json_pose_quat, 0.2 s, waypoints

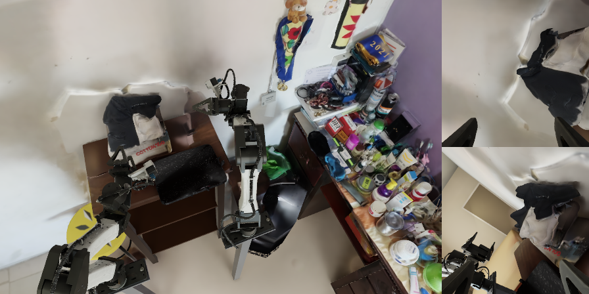R 455 -215 766, 32 95 0, 59 -20 -78, 93. L 337 89 772, 95 -29 11, 7 -13 -99, 81. Camera -297 -27 1678, 50 -20 -84, -36 -93 0
{"right": {"position": [0.455, -0.215, 0.766], "rotation": [0.621, -0.696, -0.124, -0.339], "gripper": 0.093}, "left": {"position": [0.337, 0.089, 0.772], "rotation": [0.412, -0.423, 0.517, -0.619], "gripper": 0.081}}

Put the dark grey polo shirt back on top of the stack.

{"right": {"gripper": 0.094}, "left": {"position": [0.339, 0.090, 0.731], "rotation": [0.393, -0.444, 0.574, -0.565], "gripper": 0.082}}
